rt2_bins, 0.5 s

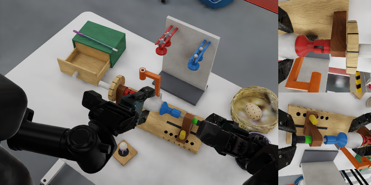R 543 -195 98, 38 63 -67, 81 12 57, 30. L 522 -8 92, 80 -3 -60, 60 11 79, 55. Camera 18 -325 967, 47 34 -81, 59 -81 0

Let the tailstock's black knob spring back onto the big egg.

0 127 133 128 128 128 128 198 128 128 128 128 128 128 122
